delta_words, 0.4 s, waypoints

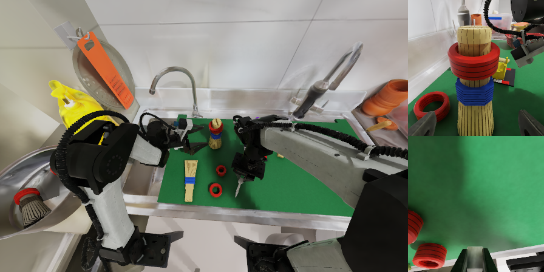R 126 503 146, -10 97 -23, 90 -1 -43, 15. L -19 460 311, 98 3 21, 21 -1 -98, 81. Camera 556, -3 83 56, 100 3 0

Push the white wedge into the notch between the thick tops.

R left 33 up 116 away 62 tipaway 37 ccw 5 tipright 1 close 15 L right 0 close 1
